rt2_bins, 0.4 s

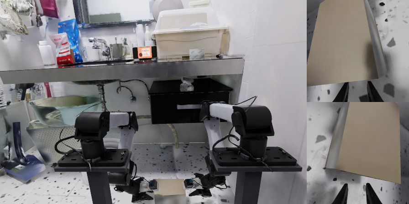R 241 -99 105, 22 67 -71, 87 19 45, 29. L 220 98 101, 29 -67 -68, -91 2 -41, 30. Camera -406 6 760, 96 8 -27, 7 -100 -6

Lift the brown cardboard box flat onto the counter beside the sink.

0 129 131 166 122 116 119 174 129 129 166 134 129 137 174
